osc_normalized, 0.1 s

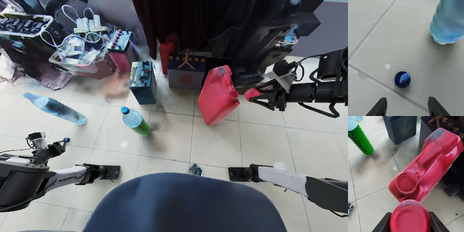R 295 -305 354, 38 65 -66, 86 -52 -2, 47. L 145 656 65, 66 22 -72, 34 -94 3, 54. Camera 51 -4 725, 38 1 -92, 1 -100 -1

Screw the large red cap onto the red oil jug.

[0.035, 0.055, -0.003, 0.002, 0.005, 0.004, 0.02, 0.000, 0.000, 0.000, 0.000, 0.000, 0.000, -0.16]
